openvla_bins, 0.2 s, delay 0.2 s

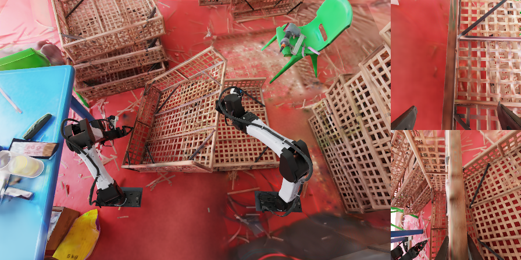R 121 -141 1011, -33 -46 82, 76 39 52, 18. L -439 1 1269, 61 -26 75, 73 -19 -66, 91. Camera 1314, 0 -38 -92

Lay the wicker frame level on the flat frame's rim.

128 128 128 128 128 128 0 139 119 147 130 129 127 208
